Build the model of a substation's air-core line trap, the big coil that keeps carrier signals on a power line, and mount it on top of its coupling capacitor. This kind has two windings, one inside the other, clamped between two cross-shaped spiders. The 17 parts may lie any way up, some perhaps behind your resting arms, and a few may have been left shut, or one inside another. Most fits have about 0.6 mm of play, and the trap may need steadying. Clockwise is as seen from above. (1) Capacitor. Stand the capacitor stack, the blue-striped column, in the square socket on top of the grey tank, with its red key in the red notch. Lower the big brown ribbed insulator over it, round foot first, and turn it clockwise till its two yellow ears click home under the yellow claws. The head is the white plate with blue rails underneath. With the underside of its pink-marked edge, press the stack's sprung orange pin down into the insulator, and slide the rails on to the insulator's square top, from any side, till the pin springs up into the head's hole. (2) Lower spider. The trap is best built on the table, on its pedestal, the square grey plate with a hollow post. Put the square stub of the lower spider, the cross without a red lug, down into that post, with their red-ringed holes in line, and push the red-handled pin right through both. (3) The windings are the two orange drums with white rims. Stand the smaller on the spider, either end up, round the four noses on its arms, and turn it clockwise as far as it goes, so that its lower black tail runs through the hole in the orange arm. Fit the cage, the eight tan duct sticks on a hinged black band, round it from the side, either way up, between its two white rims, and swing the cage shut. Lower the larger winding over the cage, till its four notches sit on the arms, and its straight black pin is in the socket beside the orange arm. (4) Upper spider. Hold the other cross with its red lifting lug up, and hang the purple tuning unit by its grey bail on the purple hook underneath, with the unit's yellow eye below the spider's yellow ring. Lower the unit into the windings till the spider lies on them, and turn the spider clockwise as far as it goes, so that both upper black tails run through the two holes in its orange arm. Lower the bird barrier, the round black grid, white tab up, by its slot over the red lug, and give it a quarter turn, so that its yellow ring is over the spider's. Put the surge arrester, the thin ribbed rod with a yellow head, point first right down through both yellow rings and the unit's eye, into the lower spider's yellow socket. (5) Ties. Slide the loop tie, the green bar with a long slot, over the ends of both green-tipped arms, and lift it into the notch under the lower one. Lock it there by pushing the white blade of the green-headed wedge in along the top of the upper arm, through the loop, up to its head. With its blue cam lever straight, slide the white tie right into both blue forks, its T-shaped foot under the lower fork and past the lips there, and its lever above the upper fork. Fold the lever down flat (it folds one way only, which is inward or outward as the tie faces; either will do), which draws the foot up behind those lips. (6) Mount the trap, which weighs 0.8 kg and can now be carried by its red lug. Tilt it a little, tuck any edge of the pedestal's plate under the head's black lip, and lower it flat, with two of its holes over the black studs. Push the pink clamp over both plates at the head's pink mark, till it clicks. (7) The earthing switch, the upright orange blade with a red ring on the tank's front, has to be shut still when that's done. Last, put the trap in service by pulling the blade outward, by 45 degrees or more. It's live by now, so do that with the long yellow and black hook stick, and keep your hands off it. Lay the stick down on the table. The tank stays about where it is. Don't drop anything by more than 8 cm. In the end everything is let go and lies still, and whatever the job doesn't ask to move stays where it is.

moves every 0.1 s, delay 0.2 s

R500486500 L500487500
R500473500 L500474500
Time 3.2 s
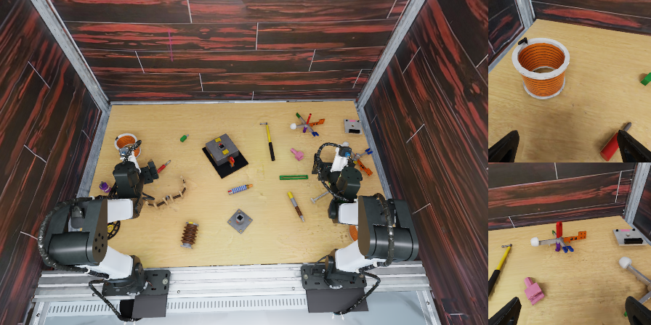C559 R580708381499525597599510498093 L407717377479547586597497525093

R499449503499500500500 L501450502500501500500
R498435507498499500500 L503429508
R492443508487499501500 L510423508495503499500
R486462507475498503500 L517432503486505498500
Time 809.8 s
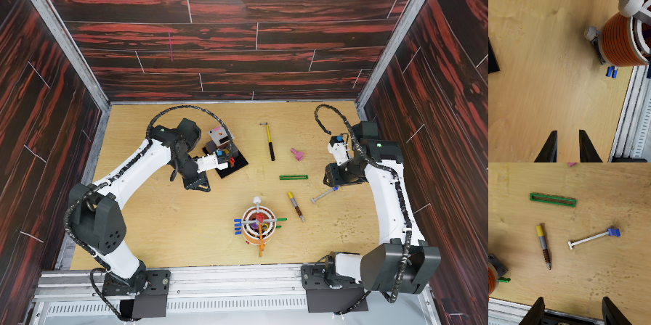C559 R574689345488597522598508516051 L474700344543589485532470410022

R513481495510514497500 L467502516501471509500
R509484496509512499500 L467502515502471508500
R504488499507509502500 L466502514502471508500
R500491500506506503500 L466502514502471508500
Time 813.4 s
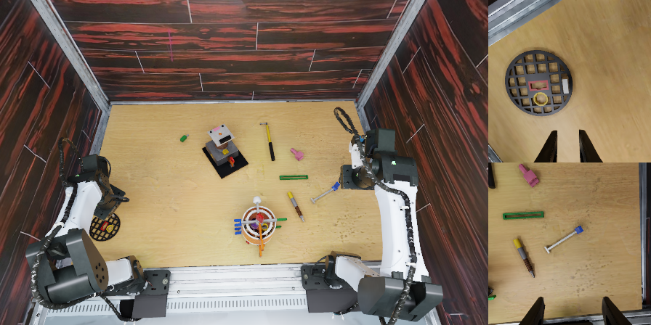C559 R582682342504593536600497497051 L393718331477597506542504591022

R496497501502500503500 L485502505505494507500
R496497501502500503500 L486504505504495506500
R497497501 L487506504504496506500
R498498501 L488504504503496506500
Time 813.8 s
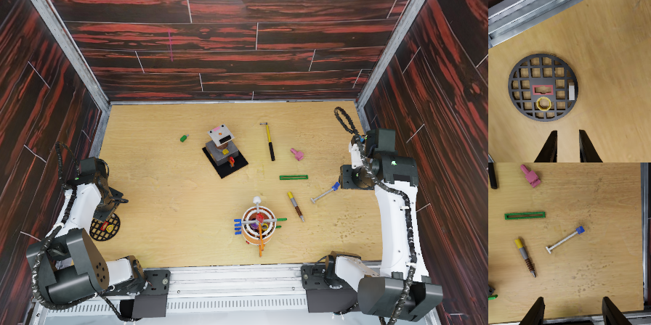C559 R582682342502593536600499497051 L391719331475597507537503593022

R499498501 L489503504502496505500
L490501504502497505500
L490500504502497505500
L491499504502497505500
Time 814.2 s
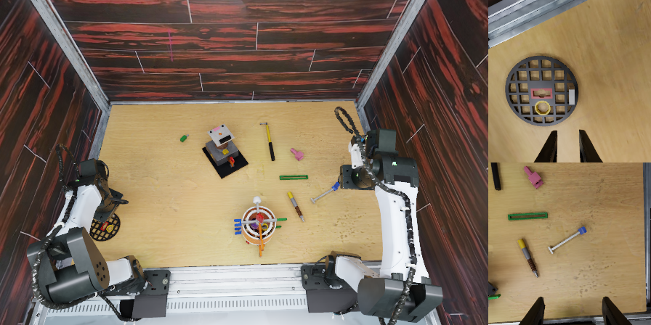C559 R581681342501593537600500497051 L391721331475597508536502593022

L491499503502497505500
L491499503502497505500
L491499503502497505500
L491499503502497505500
L491499502502497505500
L492500501501497505500
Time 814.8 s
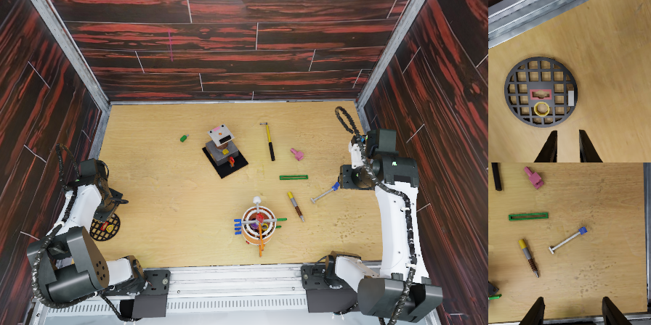C559 R581681342501593537600500497051 L391721331475596508536502593022

L494500500501497504500
L495500500501498503500
L496500500501498502500
L497499501
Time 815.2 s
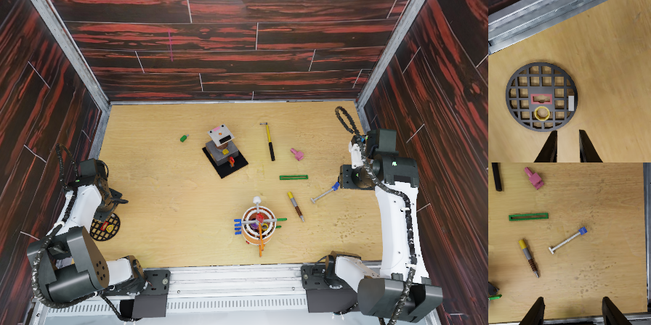C559 R581681343501593537600500497051 L389721332472596509535502594022

L497499501
L497499501
L497499500
L497499500
L497499500
L497499500
L497499500
L498499500
L498499500
L498499500
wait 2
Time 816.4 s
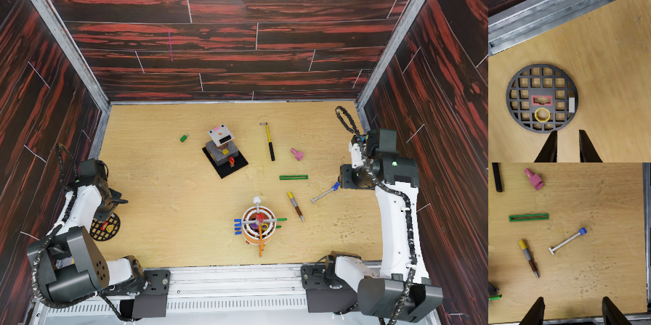C559 R581681343501593537600500497051 L389721332471595509534502594022

L496509502500499498500
L494516504500500496500
L495517504500500495500
L499518505501502495500
L501515507502504496500
L501515507502504496500
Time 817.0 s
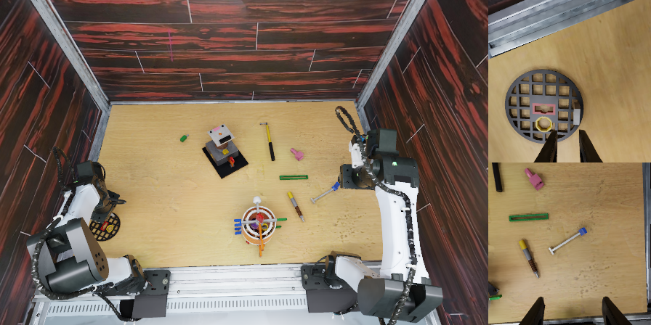C559 R581681343501593537600500497051 L386725331472596506531502595022

L502511506501504497500
L501509506502503497500
L502509505502503498500
L502511504501503497500
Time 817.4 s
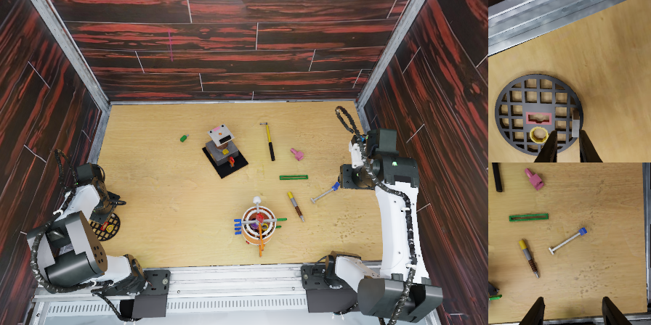C559 R581681343501593537600500497051 L385728332474596507532501595022

L502511504501503497500
L502510505501503497500
L502509504501503498500
L503507504501503498500
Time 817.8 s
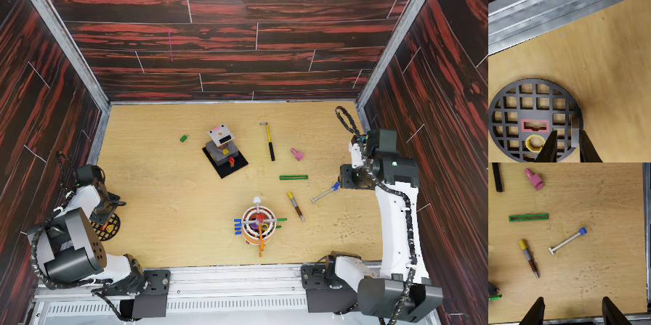C559 R581681343501593537600500497051 L384731333474596508532501595022

L503505503501502498500
L504503503501502498477
L504502502500502497477
L504503501500502497492
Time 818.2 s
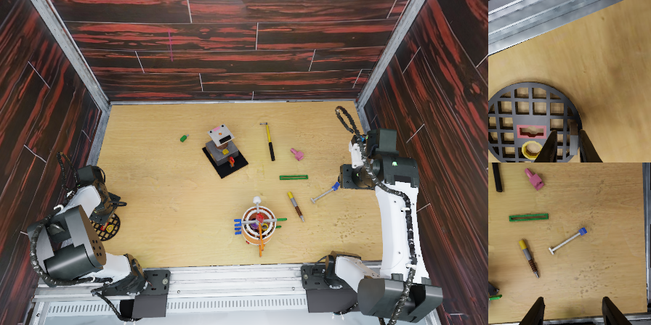C559 R581681343501593537600500497051 L384732333474596509532500595015

L504503501500502497494
L504503501500502497494
L504503501500502497494
L504503501500502497494
L504503501500502497494
L504503501500502497494
L504503501500502497494
L504503501500502497494
L504503501500502497494
L504503501500502497494
L504503501500502497494
L503499501500502498494
L502494501500501499494
L500489501500500500494
L498483500
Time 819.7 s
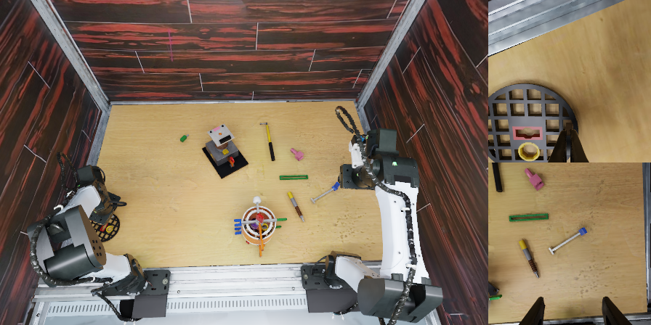C559 R581681343501593537600500497051 L384732333474596509532500595006

L500471502
L501460507502502501494
L510459518503508502494
L519464524502512501494
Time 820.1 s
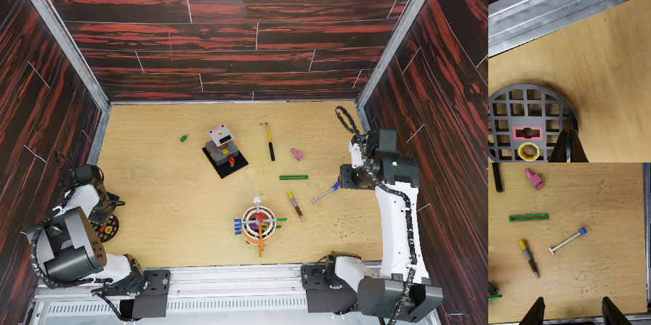C559 R581681343501593537600500497051 L384729333474596507532501595006

L524472525500514501494
L526475525500515500494
L528477525500516500494
L531479527500517500494
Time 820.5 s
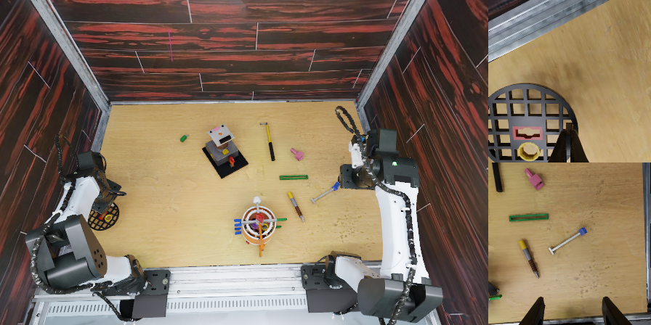C559 R581681343501593537600500497051 L388719340474596514542498591006

L523484519500513500494
L525484518500513500494
L529483519500514500494
L536480524501517500494
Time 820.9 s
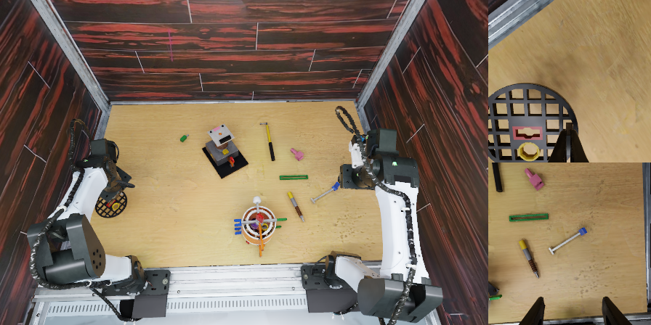C559 R581681343501593537600500497051 L396714348476595518555498584006

L527483519501513500494
L528484516501513500494
L532484515500514500494
L540481518501517500494
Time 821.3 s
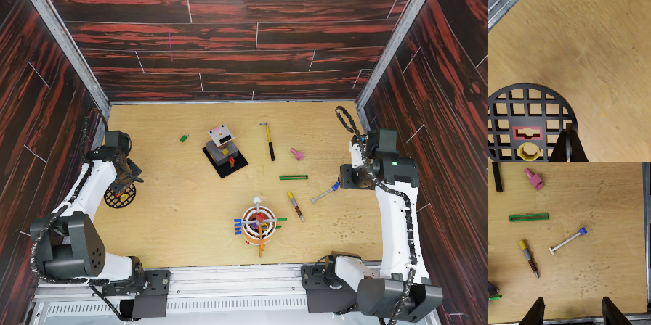C559 R581681343501593537600500497051 L405710354478595522566497575006

L531484515501513500494
L531484512501513500494
L534485510500514500494
L542482513501516500494
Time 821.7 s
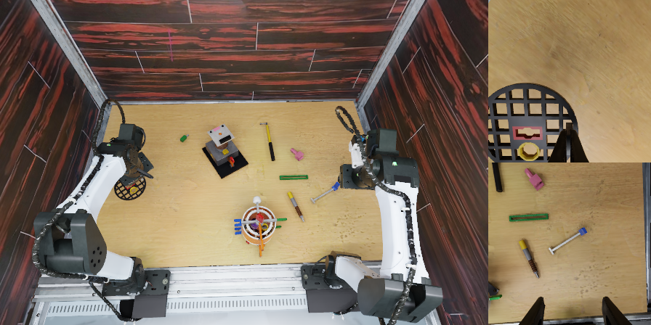C559 R581681343501593537600500497051 L415706359481595526575497566006

L533484511501513500494
L533484508501512500494
L536484505501513500494
L543482506501516500494
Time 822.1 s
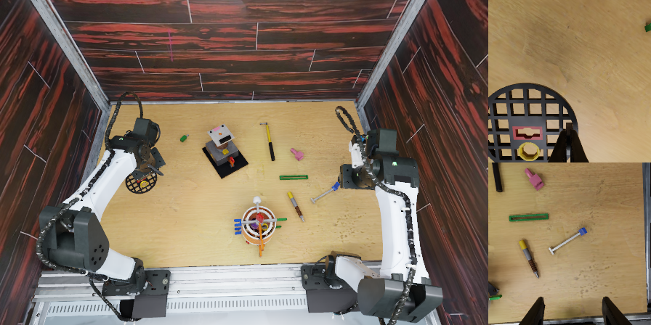C559 R581681343501593537600500497051 L425703362485595529583497555006

L534485505501513500494
L533485503501512500494
L536485500501513500494
L544482500501516500494
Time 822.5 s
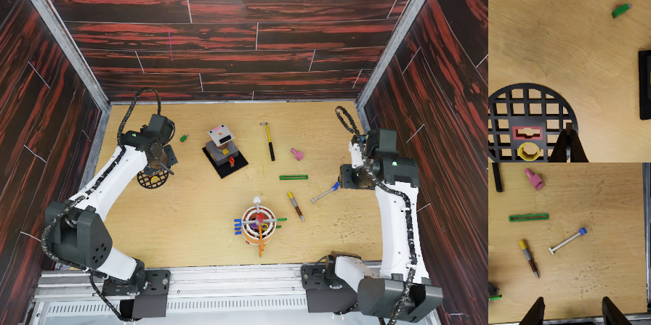C559 R581681343501593537600500497051 L436699364489594531590496544006

L535484501501513499494
L534485499501512500494
L536486495500513500494
L545484493501516500494
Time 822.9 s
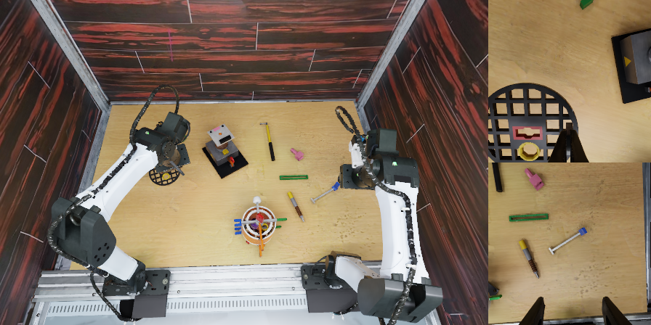C559 R581681343501593537600500497051 L448696364493594533595496532006

L535486495501513499494
L533486493501512499494
L535486491500513499494
L544484489501515499494
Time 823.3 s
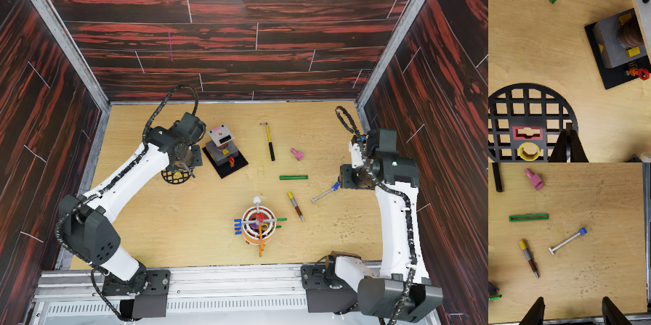C559 R581681343501593537600500497051 L459693363497594534598496519006

L536486490501513499494
L534487488501512499494
L534487486500513500494
L541485483500515499494
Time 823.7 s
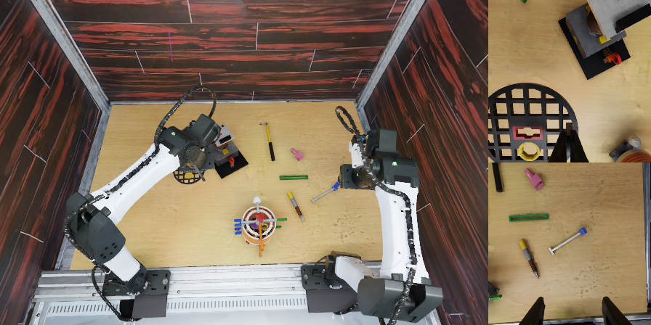C559 R581681343501593537600500497051 L470690360502594535600495507006

L534487486501513499494
L532487483500512499494
L533487481500513499494
L539485478500515499494
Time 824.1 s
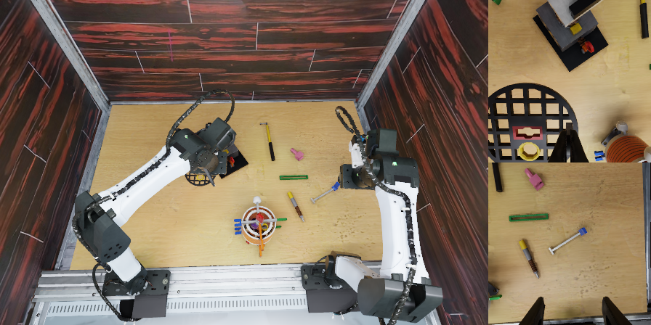C559 R581681343501593537600500497051 L480688356506593535600496495006

L532488481500513499494
L530489479500512499494
L531489476500513500494
L536487472500515499494
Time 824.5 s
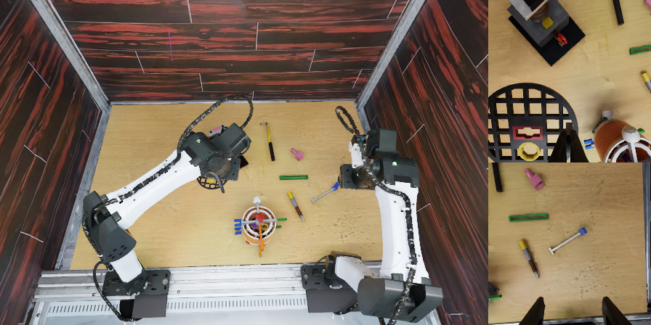C559 R581681343501593537600500497051 L490685351510593534598495483006

L530488477500512499494
L527489476500512500494
L527489473499512500494
L532488468499514500494
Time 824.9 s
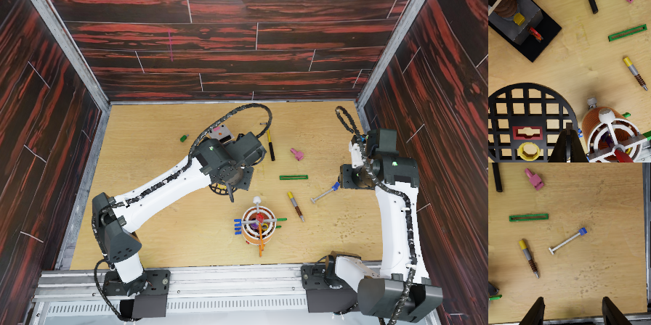C559 R581681343501593537600500497051 L499683344514593533596496471006

L526490472500512500494
L523491471499512500494
L522492469499513500494
L527490464499515500494
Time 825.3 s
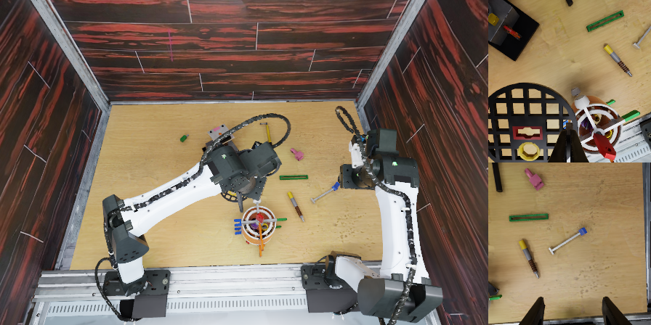C559 R581681343501593537600500497051 L508681336517594531592496460006

L523491470499512500494
L521492468499512501494
L519494466498513502494
L520494463498514502494
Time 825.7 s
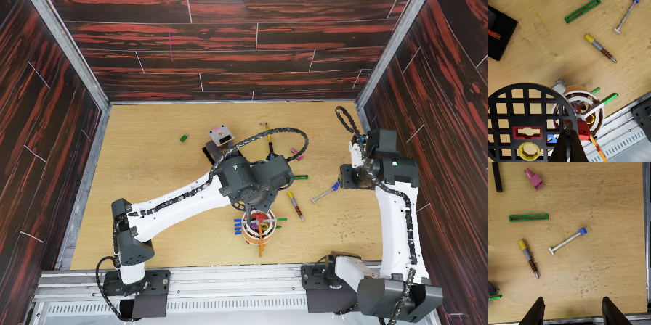C559 R581681343501593537600500497051 L515679327520594529587497450006

L515495470498511501494
L511497473498509503494
L508499476498508504494
L509500477498508505494
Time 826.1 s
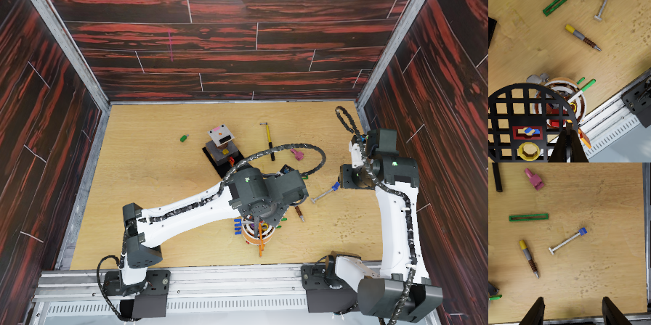C559 R581681343501593537600500497051 L521679318521594525581498441006

L505505481498507504494
L502507487498505502494
L499508493498503501494
L501507494499503500494
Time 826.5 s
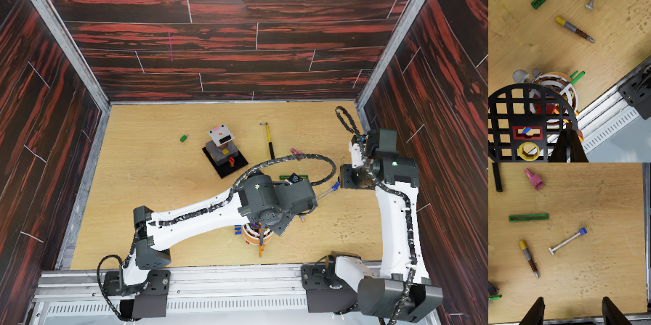C559 R581681343501593537600500497051 L523680314518596523578501437006

L503502495499503497494
L504499495500503496494
L503499495500502496494
L503495494500502495494
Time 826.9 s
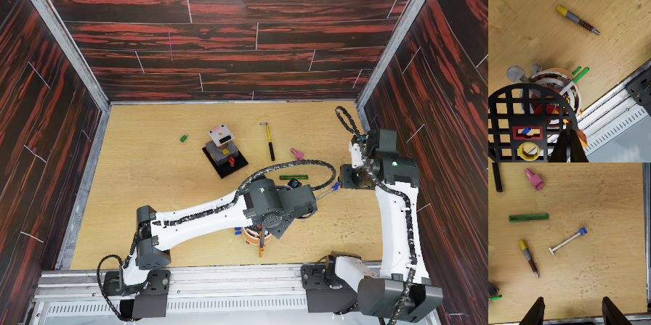C559 R581681343501593537600500497051 L522686313514597522577503437006

L503495495499502496494
L503495495499502496494
L503495495499502497494
L503495494499502497494
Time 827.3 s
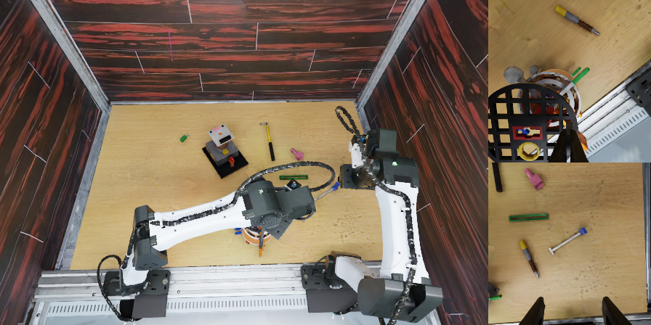C559 R581681343501593537600500497051 L523686313515596522577502436006

L503495495499502497494
L503495495499502497494
L503495495499502497494
L503495494499502497494
L503495494499502497494
L502495495499502497494
L502495495499502497494
L502495495499502497494
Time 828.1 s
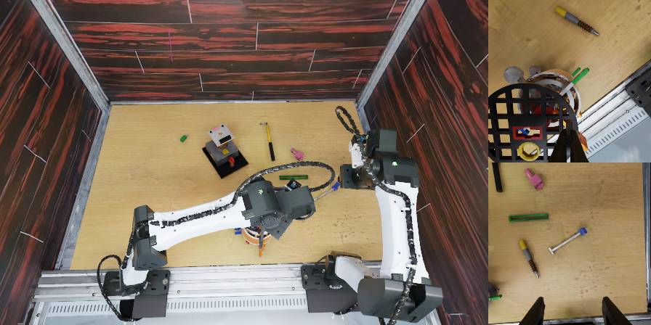C559 R581681343501593537600500497051 L523686314516596522577502436006

L503495495499502498494
L503495495499502498494
L502495495499502498494
L502495495499502498494
L503495495499502498494
L503495495499502498494
L502495495499502498494
L503495495499502498494
L503495495499502498494
L503495496499502498494
L503495495499502498494
L502495495
L503495495499502498494
L503495495499502498494
L502495495499502498494
L503495495499502498494
L503495496
L503495495499502498494
L502495496499502498494
L502495496
L503495496
L502495495
L503495495
L503495496
L502495496
L502495496
L502495496
L503495496
L503495496
L502495496
L502495496
L502495496
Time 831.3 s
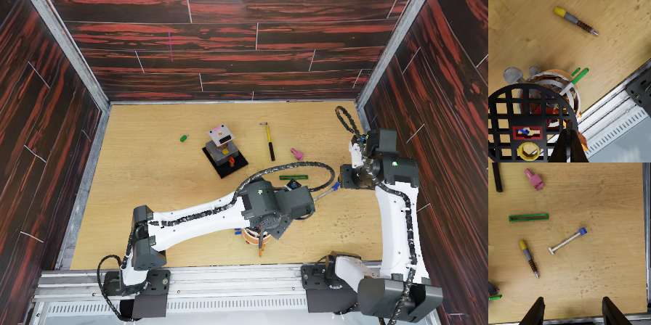C559 R581681343501593537600500497051 L523686313516596522577502436006

L502495496
L503495496
L502495496
L502495496
L502495496
L502495497
L502495497
L502495497
L502495497
L502495497
L502495497
L501495497
L501495498
L502496498
L501495498
L501495498
L501495498
L502495498
L502495498
L501496498
L501496499
L501496499
L501496499
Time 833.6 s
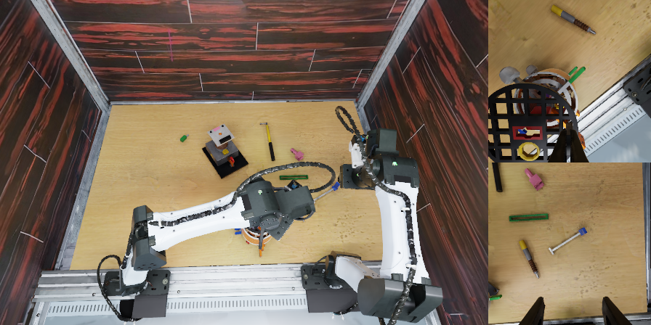C559 R581681343501593537600500497051 L523686313517596521576500435006

L499496499
L498496499500500500494
L498496500
L499496500
L499496500
L499497500501500500494
L499497501
L500497501
L500497502502499500494
L500497502
L500498502
L500498502
L500498503
L500498503
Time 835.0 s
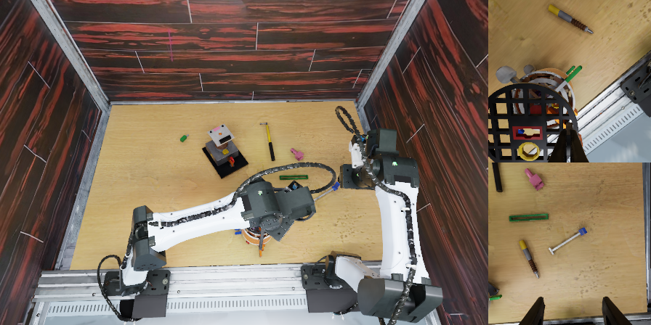C559 R581681343501593537600500497051 L524686312518596520576500435006

L500498503
L500498503
L500498503
L500498503
L500498503
L499499503
L498501503
L498502503
L498502503
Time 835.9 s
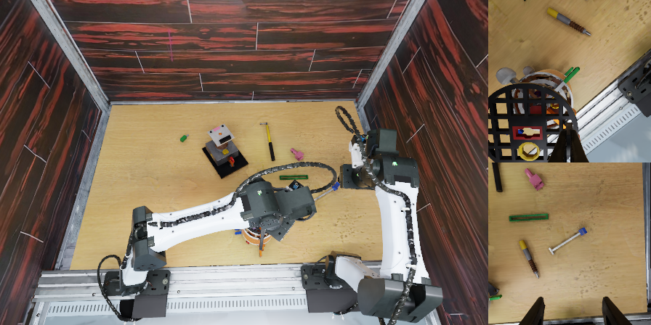C559 R581681343501593537600500497051 L524685312519596520576499435006

L498502503
L498502503
L498502503
L498502502
L498502502
L499502501
L499502501
